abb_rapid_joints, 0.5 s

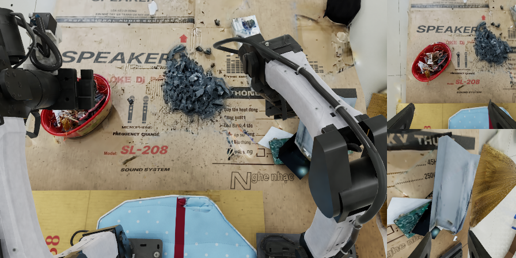R joints 20 108 85 -79 34 26, 318 -204 139, 2 -58 -82, -5 -82 57, 42. L joints 13 77 98 -83 7 12, 279 267 335, 49 1 -87, 0 -100 -1, 92. Camera 3 2 854, 35 6 -93, 2 -100 -5
T_ROB_R: MoveAbsJ [19.7,108.1,85.0,-79.4,33.6,26.2], vmax, fine, tool0;
T_ROB_R: g_MoveTo 41.5;
T_ROB_L: MoveAbsJ [13.3,76.9,97.9,-82.5,6.6,12.2], vmax, fine, tool0;
T_ROB_L: g_MoveTo 91.8;

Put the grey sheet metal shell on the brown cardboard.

T_ROB_R: MoveAbsJ [22.5,123.9,89.1,-78.7,41.4,40.9], vmax, fine, tool0;
T_ROB_R: g_MoveTo 33.8;
